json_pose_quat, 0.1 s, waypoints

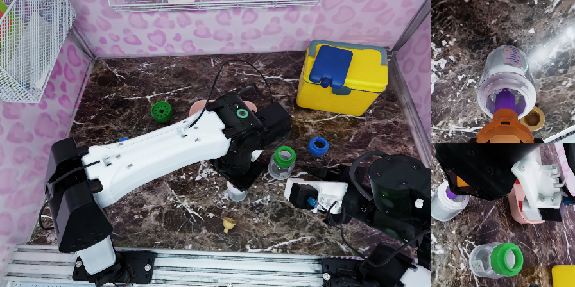R 166 -138 225, 57 58 -58, 79 -21 58, 27. L 198 -2 131, 0 2 -100, -64 -77 -2, 36. Camera -4 -8 699, 46 9 -88, 4 -100 -8
{"right": {"position": [0.166, -0.138, 0.225], "rotation": [0.002, -0.627, -0.630, -0.458], "gripper": 0.027}, "left": {"position": [0.198, -0.002, 0.131], "rotation": [0.011, -0.940, 0.340, 0.003], "gripper": 0.036}}

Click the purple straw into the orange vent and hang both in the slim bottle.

{"right": {"position": [0.167, -0.139, 0.225], "rotation": [0.002, -0.627, -0.632, -0.455]}, "left": {"position": [0.199, -0.003, 0.117], "rotation": [0.008, -0.941, 0.339, 0.001], "gripper": 0.000}}
